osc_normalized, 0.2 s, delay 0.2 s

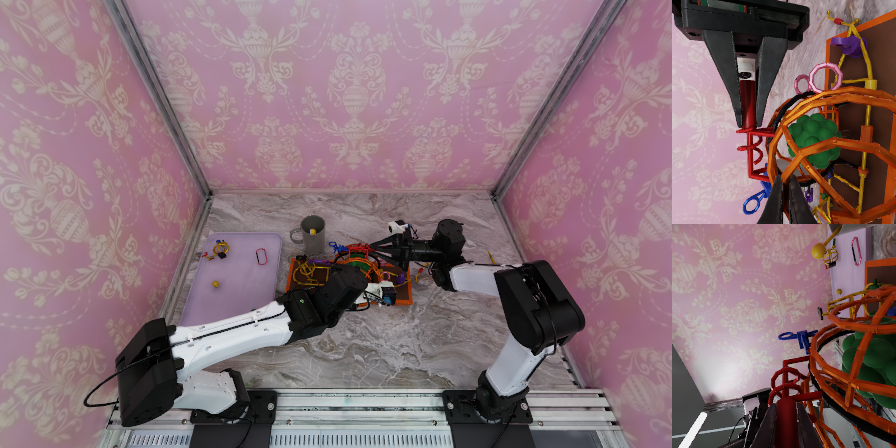R 329 -43 218, 7 100 -1, -23 0 -97, 15. L 262 10 218, 79 -37 -48, -51 3 -86, 5. Camera -120 58 882, 63 0 -78, 0 -100 0

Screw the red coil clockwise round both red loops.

[-0.005, 0.000, 0.004, 0.001, -0.001, 0.007, 1.00, 0.000, -0.005, -0.012, 0.003, 0.009, -0.006, 1.00]
